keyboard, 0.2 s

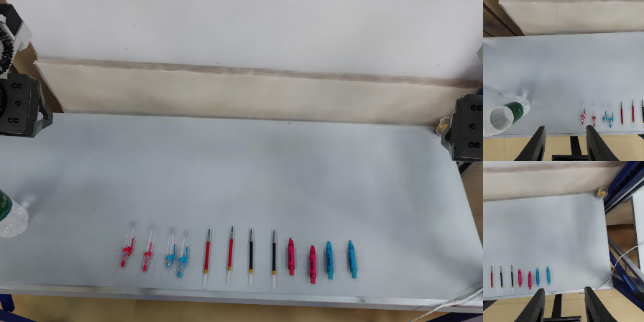R 279 377 268, 5 87 48, 99 0 -11, 39. L -281 385 312, 3 88 47, 100 1 -7, 40. Camera 692, 0 85 53, 100 0 0

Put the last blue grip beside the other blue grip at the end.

R> a1
